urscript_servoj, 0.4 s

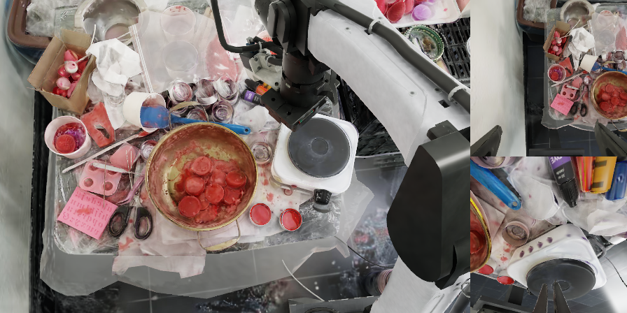R joints 16 116 94 -77 4 -21, 337 -144 93, -12 -10 -99, 61 -80 0, 5. L joints 13 78 99 -84 7 11, 277 273 317, 47 -2 -88, -1 -100 2, 92. Camera 106 6 678, 29 -8 -95, -9 -99 5
servoj([0.2768, 2.0204, 1.6441, -1.3480, 0.0703, -0.3622]) # right
rq_move(242) # right
servoj([0.2242, 1.3580, 1.7251, -1.4725, 0.1286, 0.1989]) # left
rq_move(0) # left

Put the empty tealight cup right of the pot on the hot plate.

servoj([0.3779, 1.9440, 1.5451, -1.2363, 0.0560, -0.6630]) # right
rq_move(218) # right
